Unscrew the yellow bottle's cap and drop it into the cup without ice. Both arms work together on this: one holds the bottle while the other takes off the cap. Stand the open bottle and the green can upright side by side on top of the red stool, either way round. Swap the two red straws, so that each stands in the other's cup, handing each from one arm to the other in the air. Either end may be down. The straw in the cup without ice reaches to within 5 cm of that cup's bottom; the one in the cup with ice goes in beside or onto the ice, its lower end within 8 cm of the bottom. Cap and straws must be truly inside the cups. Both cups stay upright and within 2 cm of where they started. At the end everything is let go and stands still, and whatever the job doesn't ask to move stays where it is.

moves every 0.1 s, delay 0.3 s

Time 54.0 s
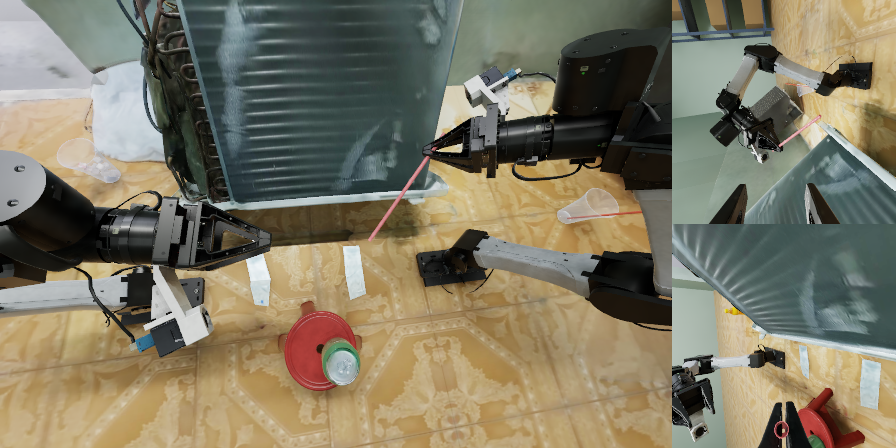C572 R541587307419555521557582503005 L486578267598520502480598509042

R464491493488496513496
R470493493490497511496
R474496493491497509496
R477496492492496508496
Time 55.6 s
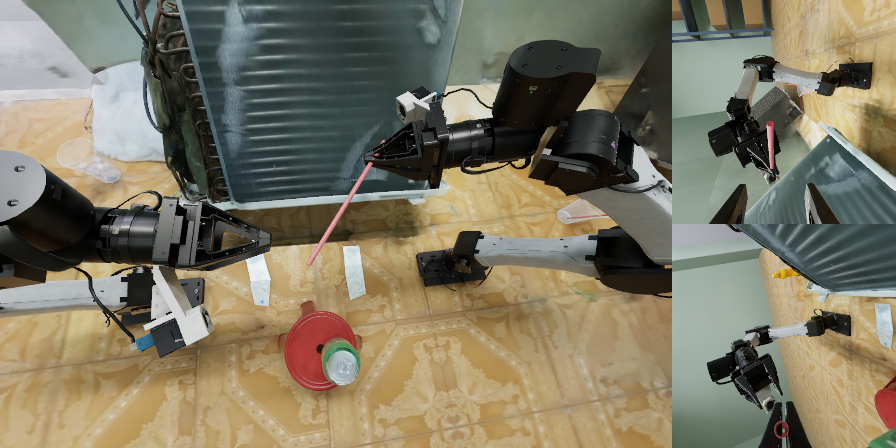C572 R517580298405531499530594484005 L486578267598520502480598509042

R495508500
R497505500
hold
hold
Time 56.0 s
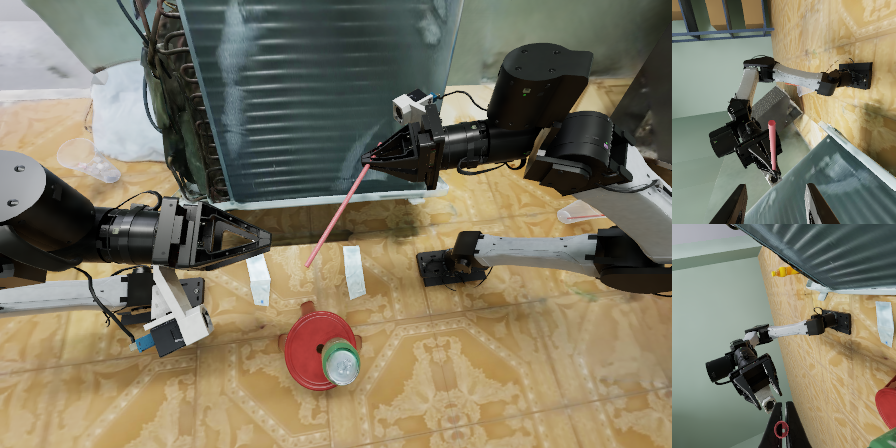C572 R516581298405531498531593483005 L486578267598520502480598509042

hold
hold
hold
L505500500
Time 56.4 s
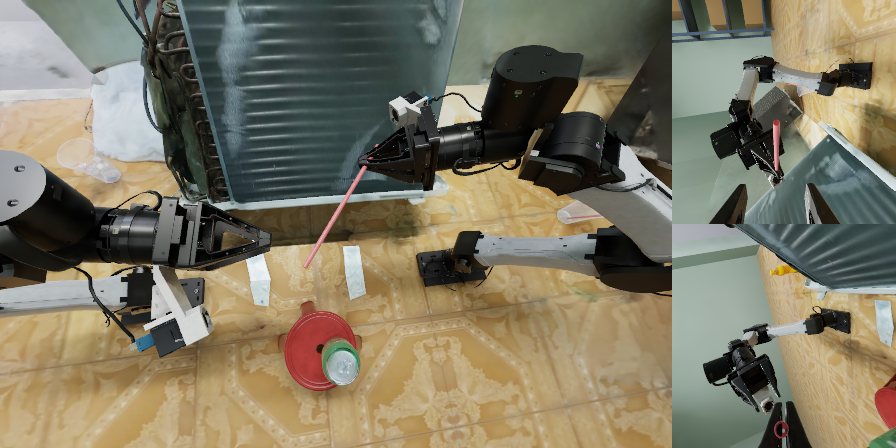C572 R515582298405531497531593482005 L486578267598520502480598509042

L510501500
L521502499501498499500
L527501498
L523498498501498497500
L520496502500498497500
L517493502500498496500
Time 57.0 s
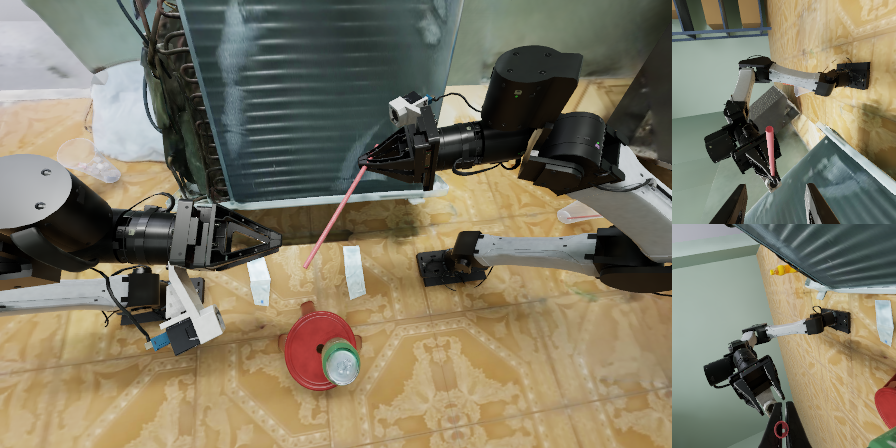C572 R515582298405531497531593482005 L490580266598522502478597510042

L517493501500499497500
L513492500500499497500
L511491500500499496500
L509491499500500496500
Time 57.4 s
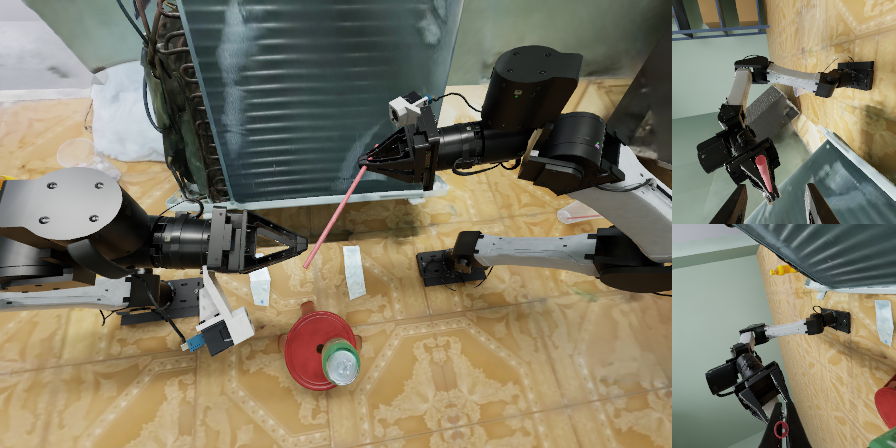C572 R515582298405531497531593482005 L497582266597522503477597510042

L510492499499500497500
L510494499
L509493499
L508492499499500497500
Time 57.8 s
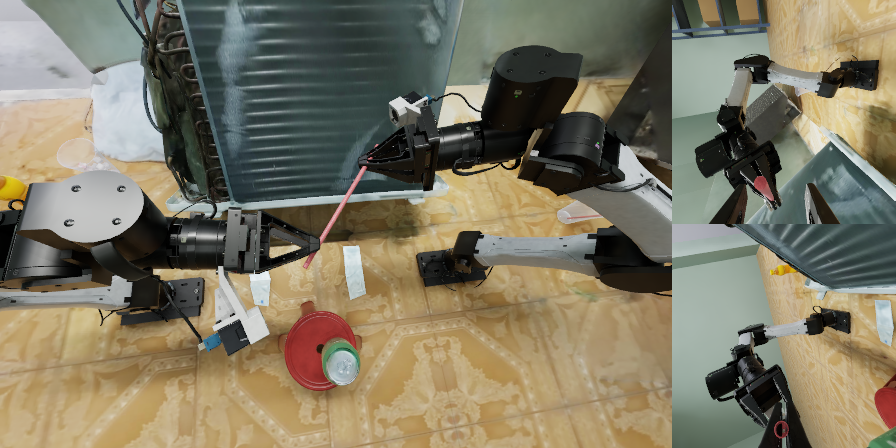C572 R515582298405531497531593482005 L500582267597522504478597510042

L505492499500500497460
L503492499500500497460
L501492498500500497480
R500497500 L499496498
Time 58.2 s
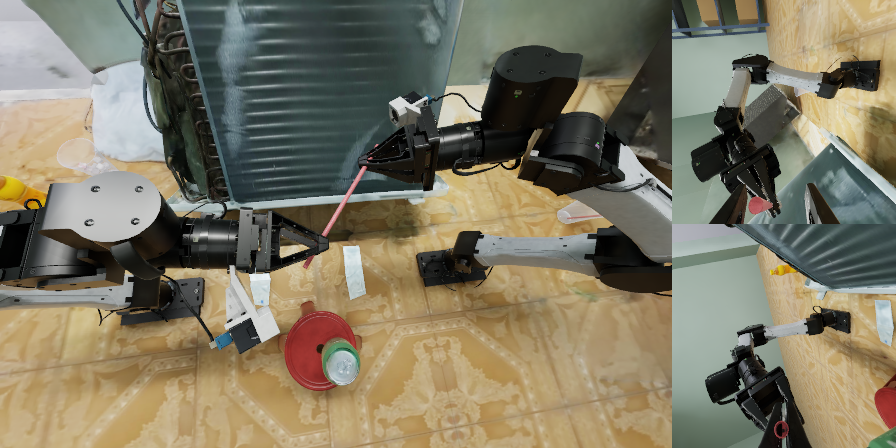C572 R515582298405531497531593482005 L503583267597522504478597510031

R500497500 L499497498
R500497500 L499497498
R500497499 L499497498
R500497500 L499497499
R500498500 L499497498
R500497500 L499497499
R500497499 L499497499
R500498500 L499497499
R500498500 L499497499
R500498500 L499497499
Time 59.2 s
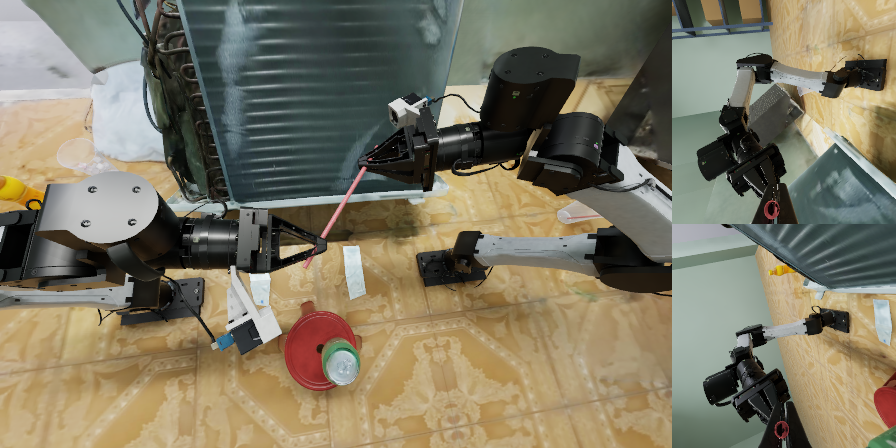C572 R515582298405532497532593482005 L503581267598520505480597511004

R500498500 L499497499
R500498501 L499497500
R500498501 L499497500
L499498500
L499498500
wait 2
R500500500501500500538
R500500500501500500538
R500501500500500500525
R500502501 L502503500
R500502501 L503504500
R500502500 L503504500
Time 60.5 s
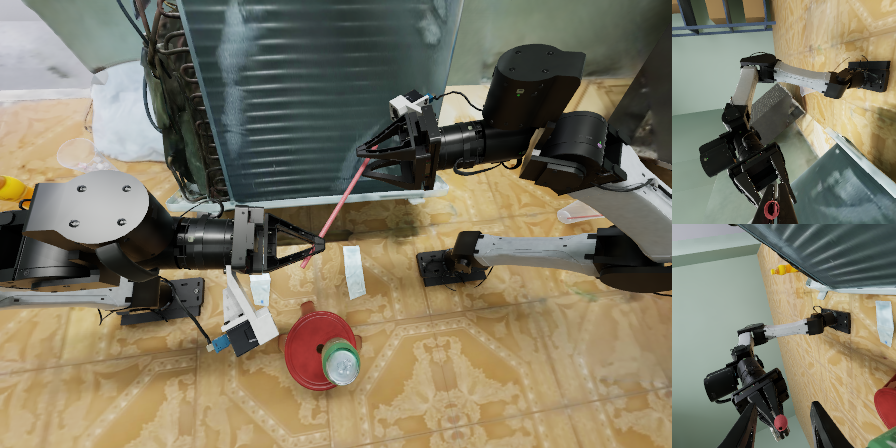C572 R515581298405531497531594484041 L502580267598519505481598509004

R501502500 L503504501
R502502500 L503504501
R511499500 L502504501
R520496501 L501503501
R533493501 L500502500
R540490499
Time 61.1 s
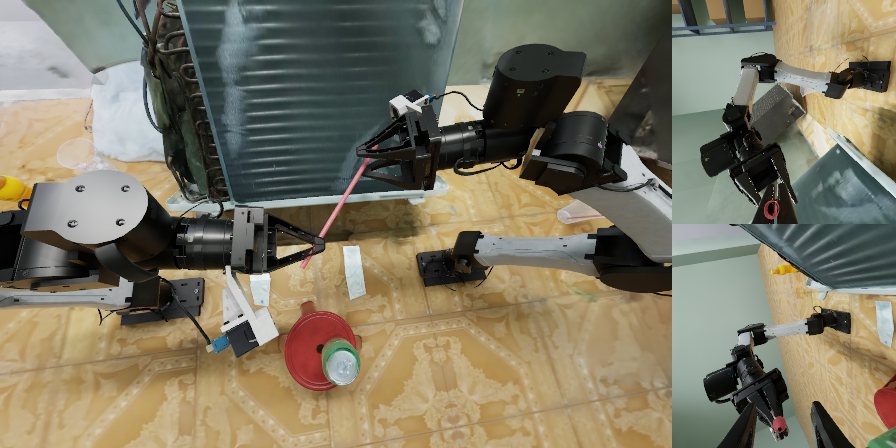C572 R515581298405531497531594484041 L503580267598519505481598509004

R540490496499497498500 L499501501
R537493493499495498500 L498501502
R525500490498494497500 L491497508499497499496
R515505489497494497500 L484493512498495497496
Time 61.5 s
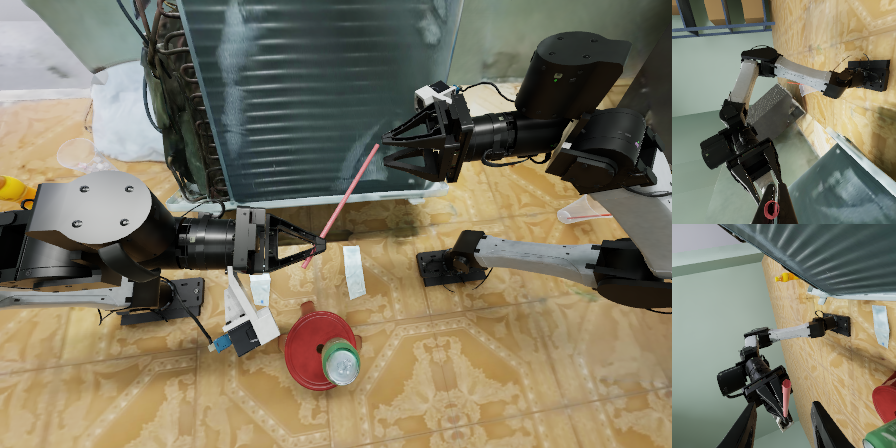C572 R523578300404529501529594482041 L503580267598519505481598510004

R506507489497494497500 L473488519498492494496
R503505492497495498500 L465485523497489492496
R502503495498497498500 L462487525497488491496
R502502496 L463489526496487491496
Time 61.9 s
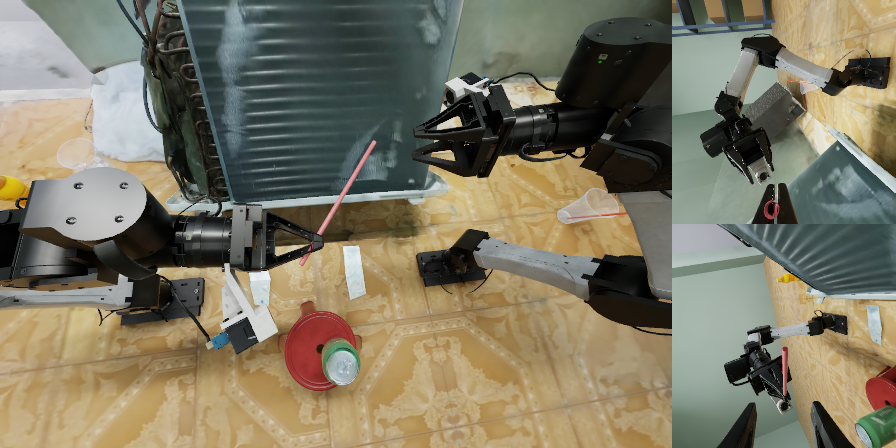C572 R533575300404529500529594483041 L501579268598518507482598510004

R501501496 L465491527496486491496
R501501497 L465490527497486490496
R500501498 L465488527497486489496
L465487527498486488496
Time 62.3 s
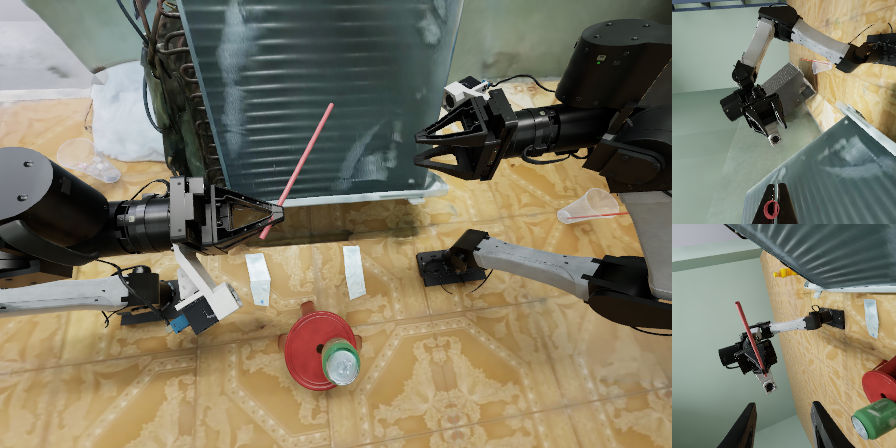C572 R534575299405530498530594483041 L489573276598509518490599508004

L465485526498485488496
L465486525498485488496
L464486526498484487496
L464487527499484487496
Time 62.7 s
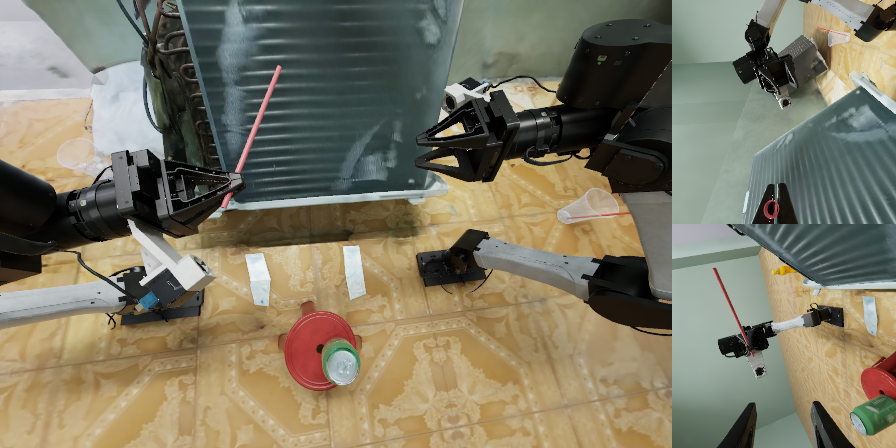C572 R534575298405531497531594483041 L477569284595500532498600506004

L463488526499484487496
L463486525499484486496
L464488524498484486496
L463488523498484486496
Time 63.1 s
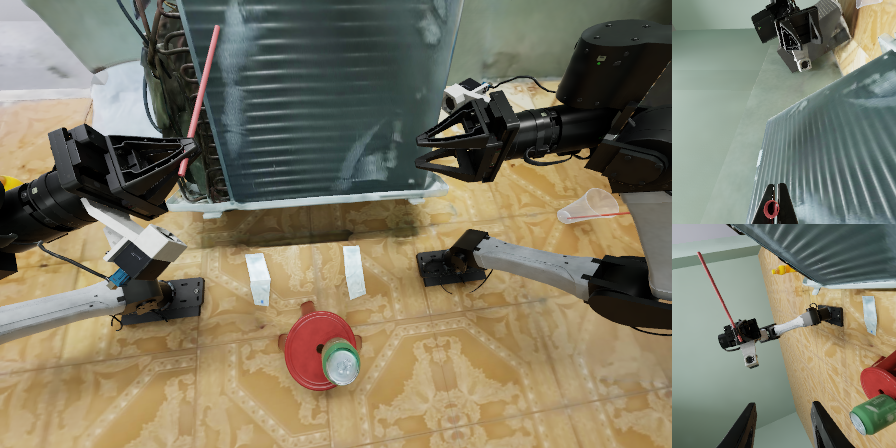C572 R534575298405531497531594483041 L465564292587489548509599508004

L461489523498483486496
L460490522498483485496
L459493521497483485496
L459494521496484484496
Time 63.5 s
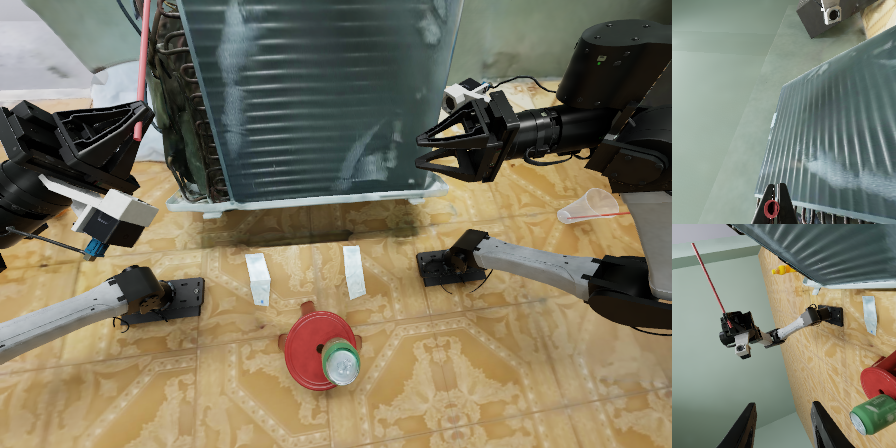C572 R534575298405531497531594483041 L453560300575479563518598511004

L458496520495484483496
L459499519494485483496
L460503518493486482496
L460505518493486482496
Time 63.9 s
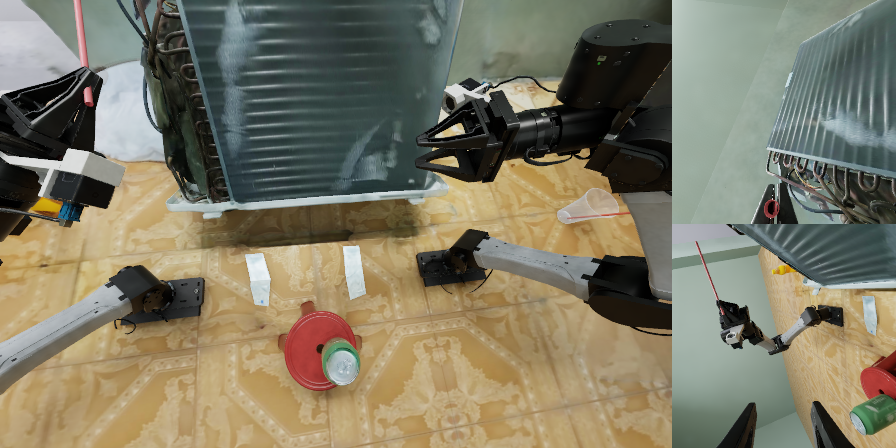C572 R534575298405531497531594483041 L440557307557472577528595514004

L461508517492487481496
L461510516492488480496
L461513515491489479496
L461516515490489478496
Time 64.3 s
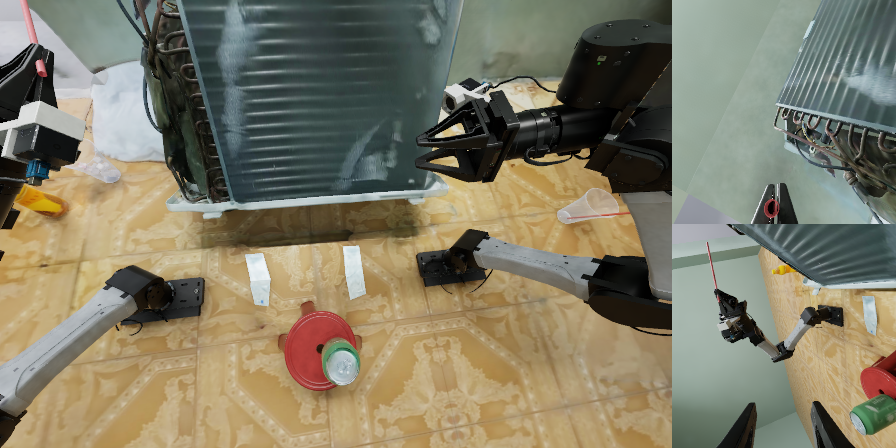C572 R534575298405531497531594483041 L427556313538470588538592514004

L463520515489490478496
L464524516488491478496
L463527517487491477496
L463528517487490476496
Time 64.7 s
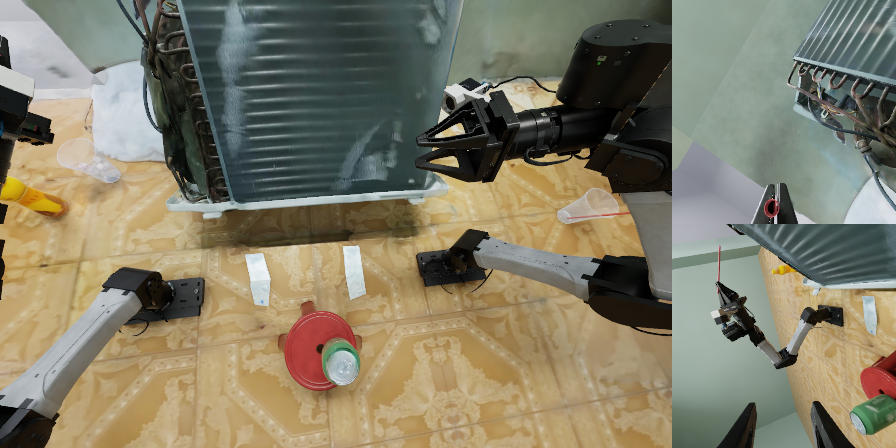C572 R534575298405531497531594483041 L411558318514472595553583517004

L463528515488491476496
L463525512490490476496
L461522509491490475496
L463519508492490475496
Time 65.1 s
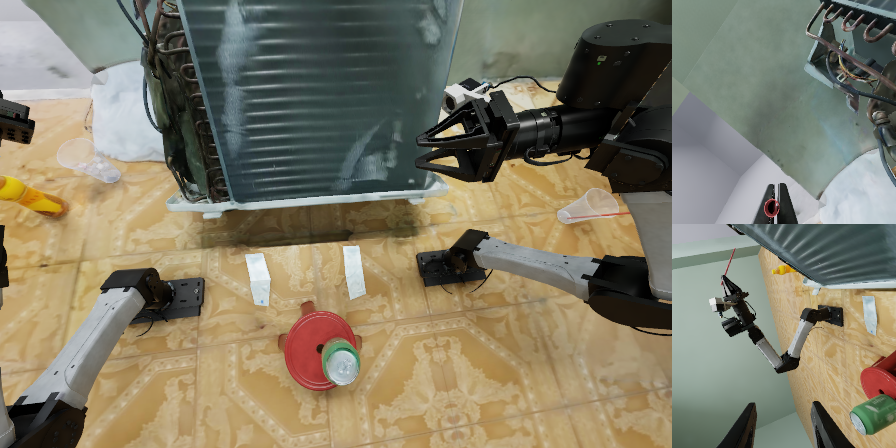C572 R534575298405531497531594483041 L398564323495482598566573517004

L463519507493490475496
L464520507493490475496
L463522506493490474496
L463521506494490474496
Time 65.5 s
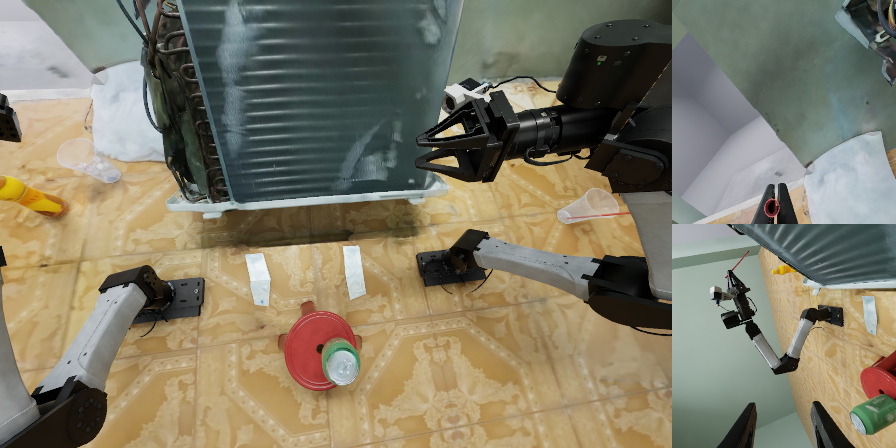C572 R534575298405531497531594483041 L384570326477495597578559522004

L463521505495490474496
L464522505495491474496
L465522505496491474496
L466521505497491474496
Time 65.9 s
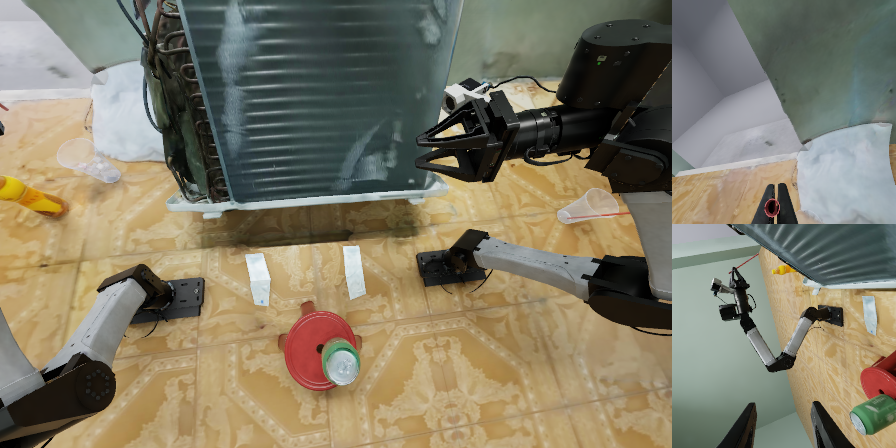C572 R534575298405531497531594483041 L370576329464509593586541530004

L467523505497491474496
L468521503498491475496
L480514501500494482496
L484513501500495484496
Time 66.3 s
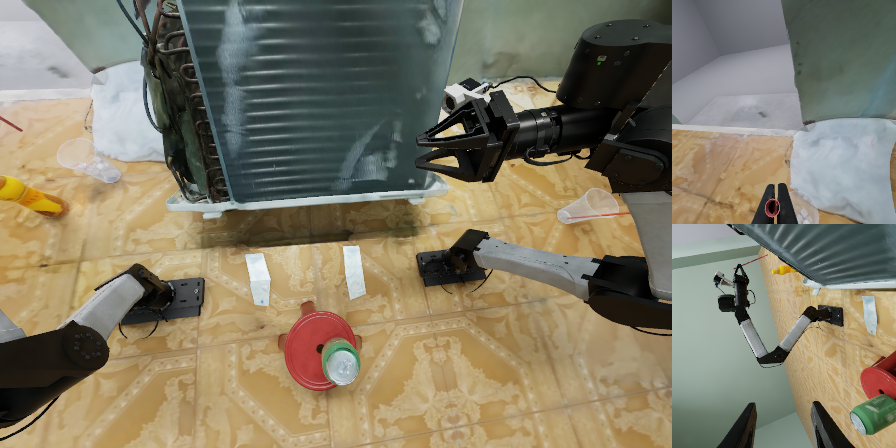C572 R534575298405531497531594483041 L356584331457526586590521539004

L486512501500495485496
L483510501500495486496
L485511501500495488496
L489510500500496490496
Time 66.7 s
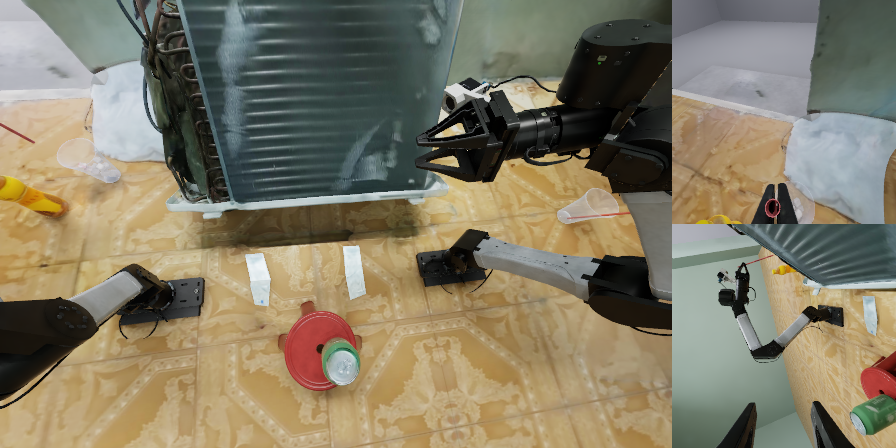C572 R534575298405531497531594483041 L348589332455536582589506546004

L492507500501497491496
L492505500501498492496
L493504499501498493496
L494505500501498493496
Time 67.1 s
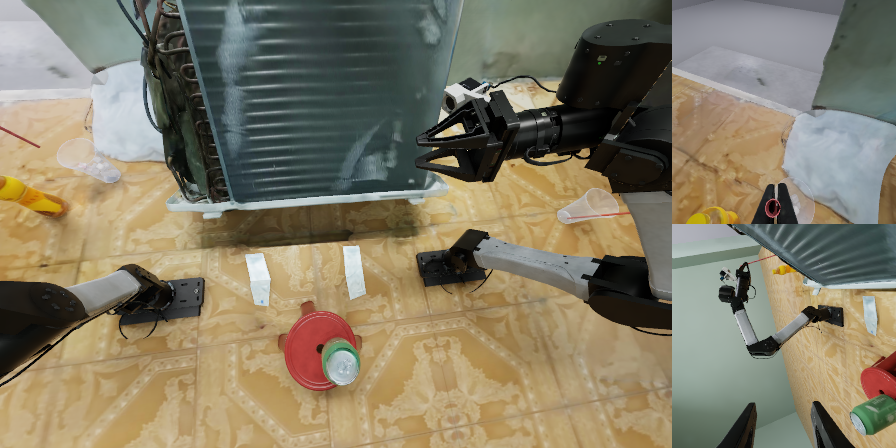C572 R534575298405531497531594483041 L343593333455542578586497551004

L495505500501498494496
L495504500501499495496
L496503499501499496496
L498501499501499497496
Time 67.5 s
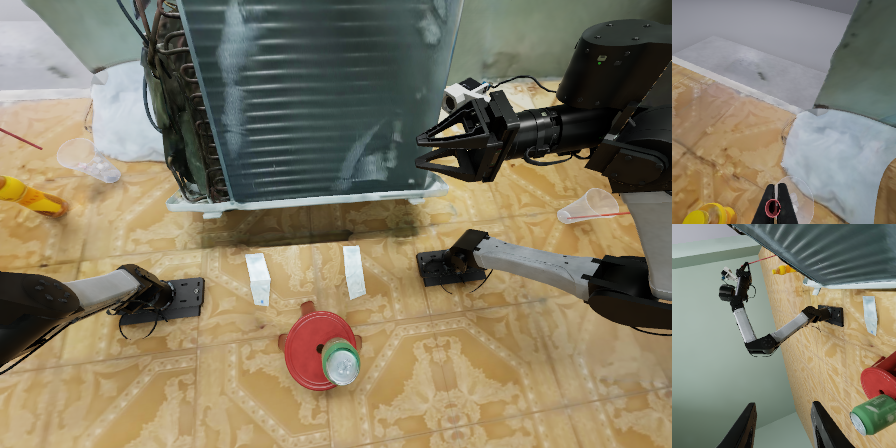C572 R534575298405531497531594483041 L340594333455545577584493553004

hold
hold
hold
L500501500
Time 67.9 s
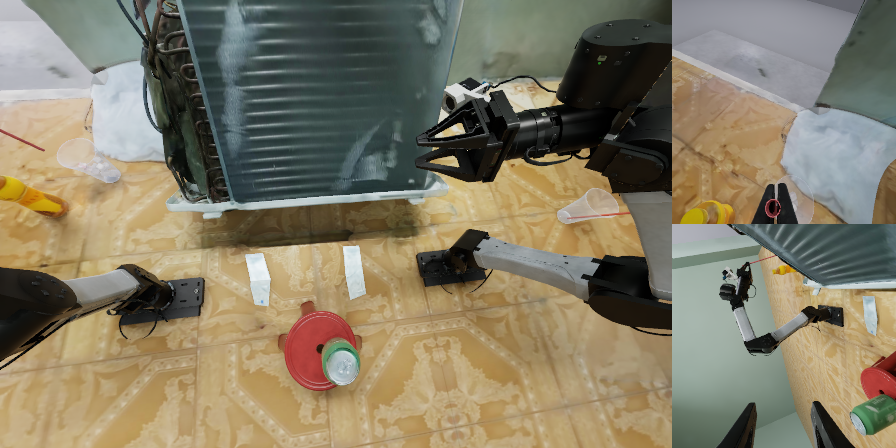C572 R534575298405531497531594483041 L339595333455546576583490555004

L500503500
L501510500500501499496
L502516500
L503524501499500498496
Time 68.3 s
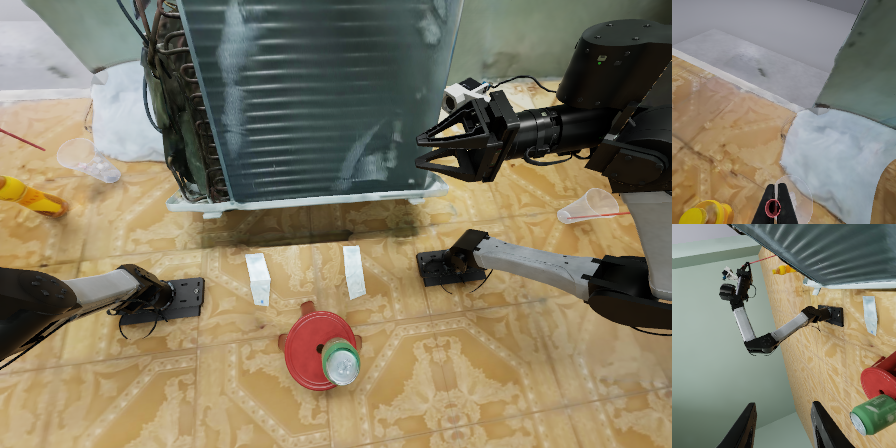C572 R534575298405531497531594483041 L339595333455546576583489555004

L503526501
L503523502
L502522502502500502496
L502520503503500503496
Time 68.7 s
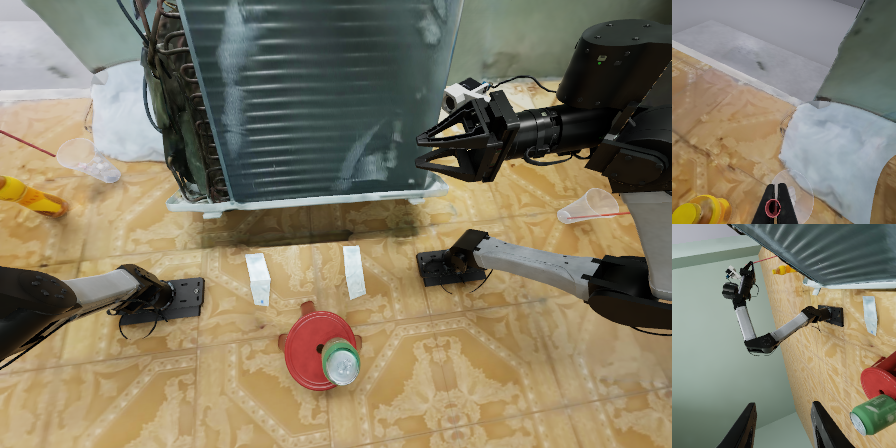C572 R534575298405531497531594483041 L339602333457550575583488555004

L502519504503500504496
L501516504503500504496
L501513504503499505496
L500510503504499505496
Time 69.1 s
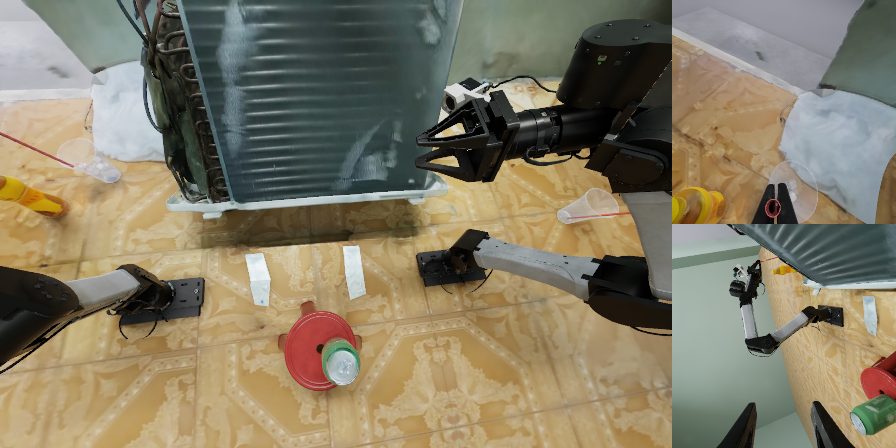C572 R534575298405531497531594483041 L340612333458552575582487555004

L501511502503499504496
L500510502503499504496
L500510502503499504496
L501512503503499504496
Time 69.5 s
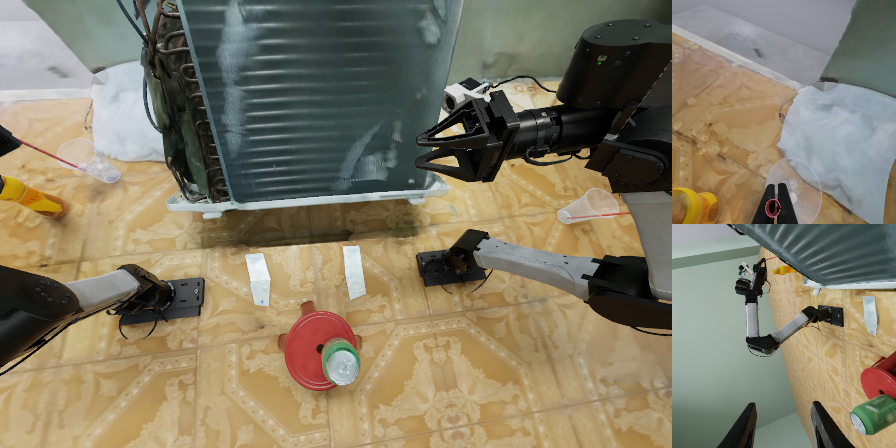C572 R534575298405531497531594483041 L341618334459552575583487554004

L501515502503499503496
L501515503503499503496
L500515503502499503496
L500515503502500503496
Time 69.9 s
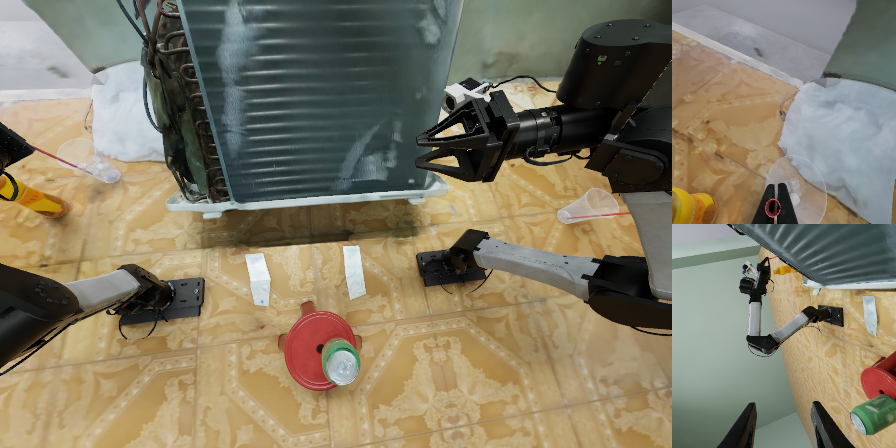C572 R534575298405531497531594483041 L341623334458551575583487555004

L500516503502500503496
L500515503
L500512503
L500506502501499502538
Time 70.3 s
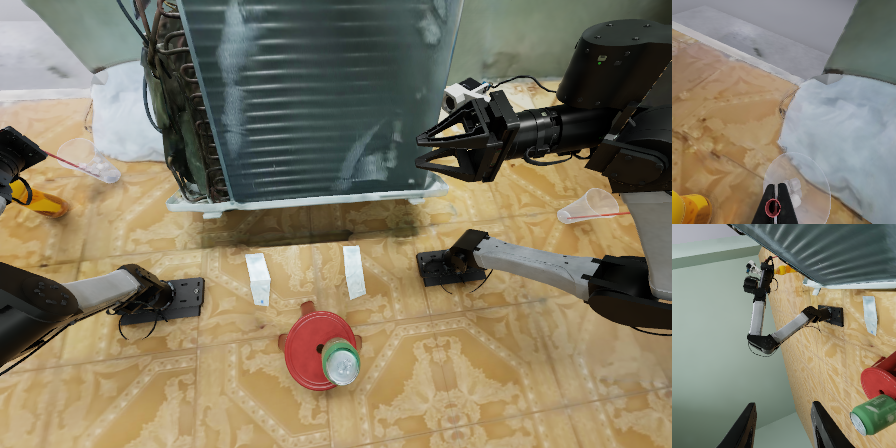C572 R534575298405531497531594483041 L342628335458550576583487554004

L500505501501499502538
L500505500500499501526
L500506500
L501506500
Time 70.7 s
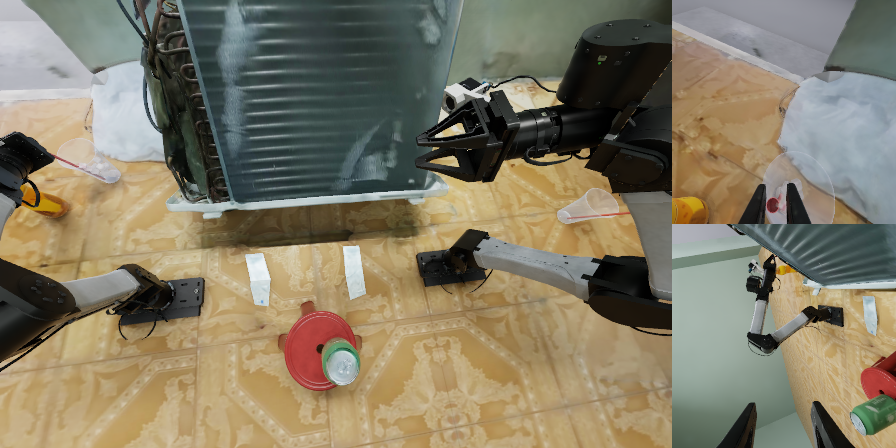C572 R534575298405531497531594483041 L342631335458548576583488554028

L501506500
L502504498
L502501496
L506493488
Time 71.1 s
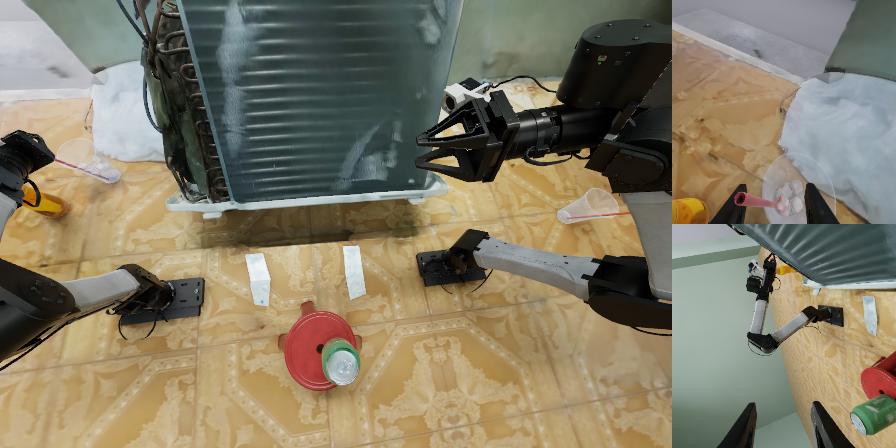C572 R534575298405531497531594483041 L342631336457548576583488554041

L510488482
L511487481
L511490481
L510497482
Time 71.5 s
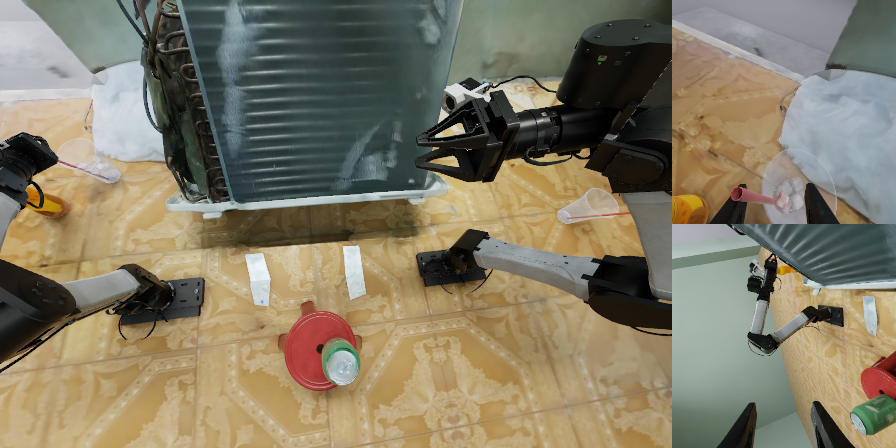C572 R534575298405531497531594483041 L343631335457548576583488555041

L510500483498501498500
L510500485498501498500
L510500487498502498500
L509500488498502498500
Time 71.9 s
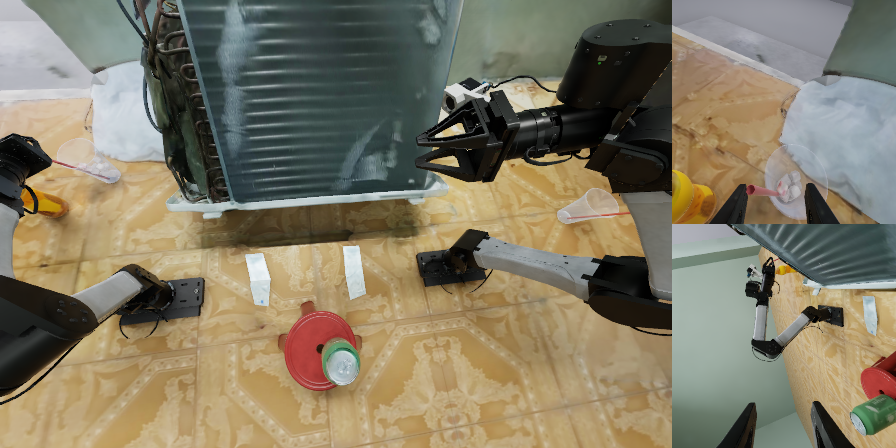C572 R534575298405531497531594483041 L345626330455546576582489556041

L508501491498502499500
L508501491498502499500
L508500491498502499500
L508500491
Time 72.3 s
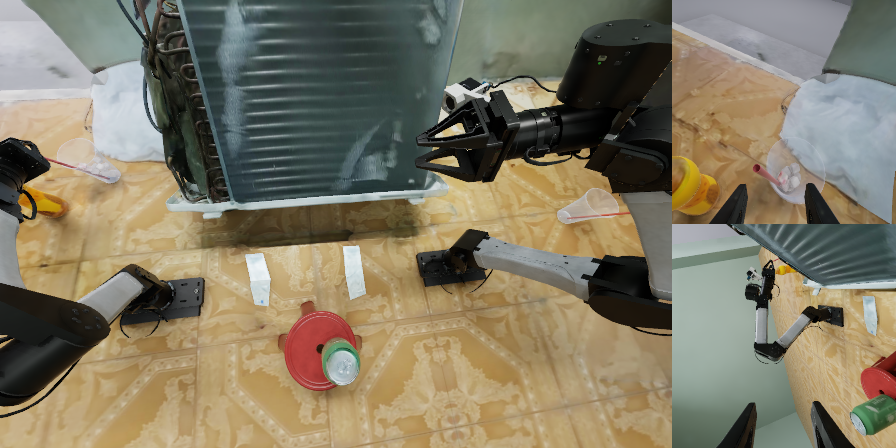C572 R534575298405531497531594483041 L346625327455546576582488556041

L506500493
L505501495
L504502496
L504501496
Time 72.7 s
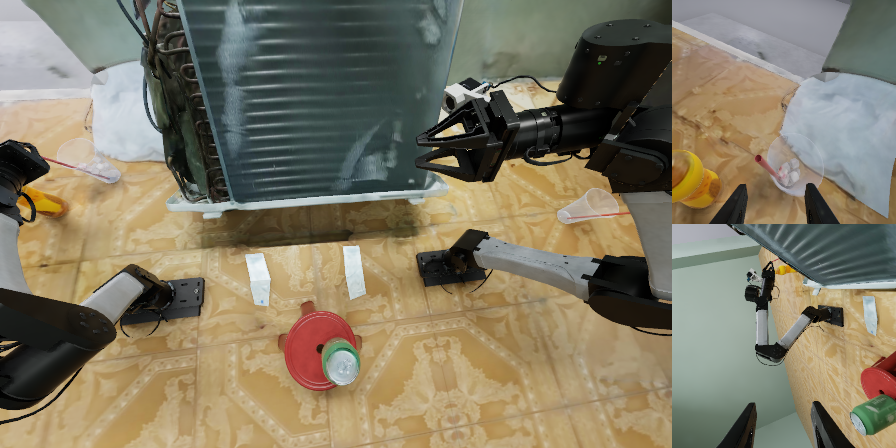C572 R534575298405531497531594483041 L347624325455547576582488556041

L504500496
L503500497
L502500499
hold
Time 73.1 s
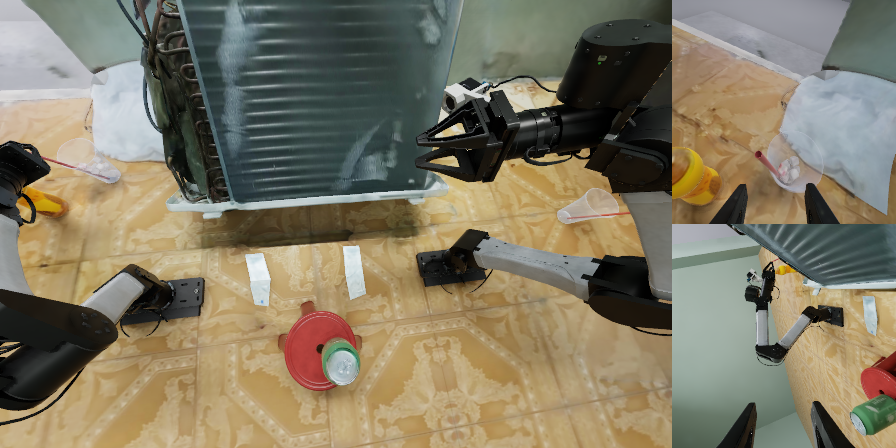C572 R534575298405531497531594483041 L348625325456548576582488556041

hold
hold
hold
hold
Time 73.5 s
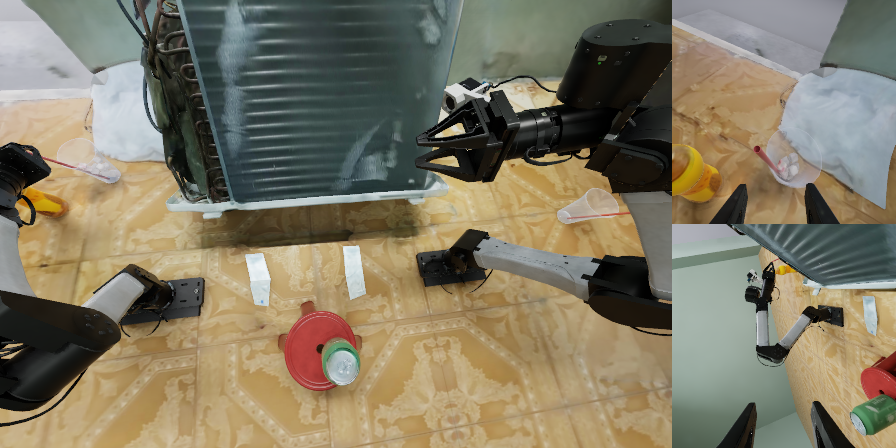C572 R534575298405531497531594483041 L349625324457548576583488555041

L497502497501501502500
L494505494502501503500
L489513487503502507500
L485516483505504510500
L482516479507506514540
L481512479508508517540
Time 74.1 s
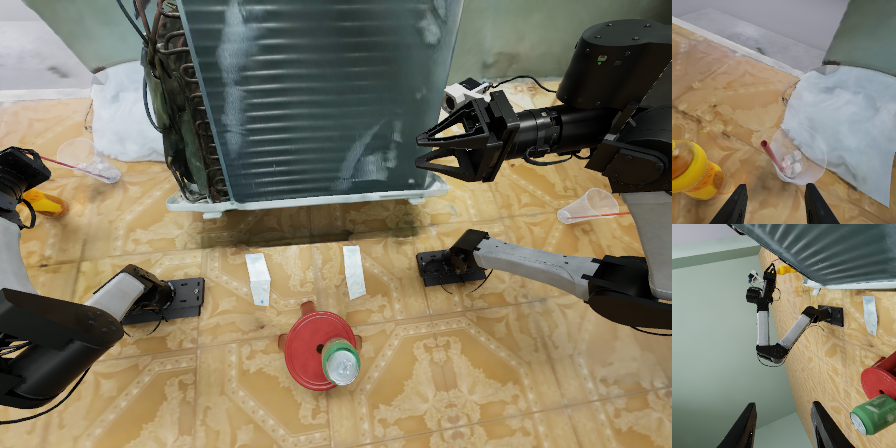C572 R534575298405531497531594483041 L347627322456548576583488555041

L482509482509510518534
L482509484509511517514
L482511486510512514508
L483513487510513513500
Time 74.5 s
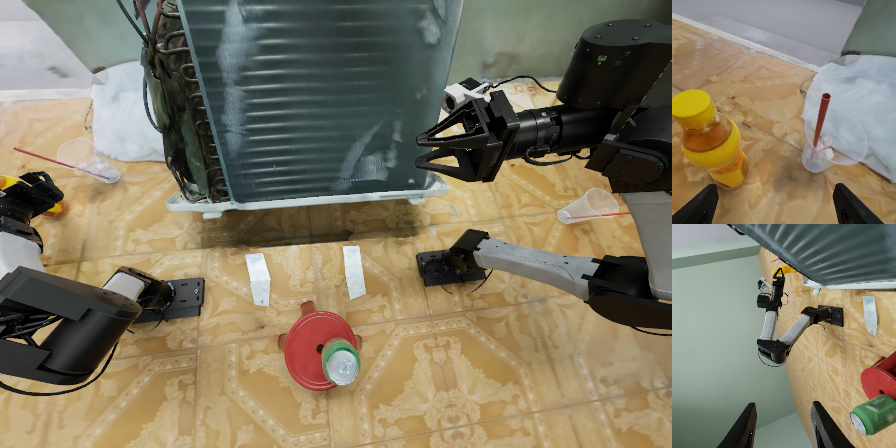C572 R534575298405531497531594483041 L341637312453543577583492555084

L484513489512514512500
L486512492512515511500
L492503497510513511500
L495499498509512512500
